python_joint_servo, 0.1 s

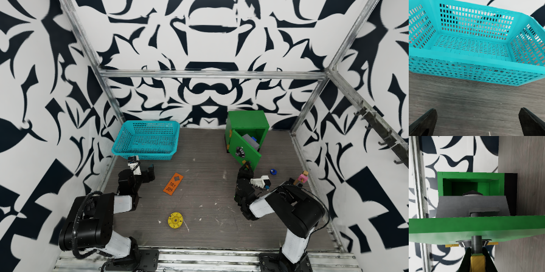R joints 37 108 30 72 53 94, 386 -185 136, 95 -29 -7, -8 -1 -100, 13. L joints 8 91 22 46 7 -5, 385 343 90, 92 1 -40, 7 -99 14, 94. Camera -60 27 873, 65 0 -76, 2 -100 1
right.servo_j([0.643, 1.880, 0.517, 1.260, 0.934, 1.632])
right.gripper.move(0.013)
left.servo_j([0.132, 1.589, 0.387, 0.796, 0.125, -0.090])
left.gripper.move(0.094)

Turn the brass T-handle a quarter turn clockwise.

right.servo_j([0.654, 1.864, 0.496, 1.254, 0.900, 1.646])
right.gripper.move(0.009)
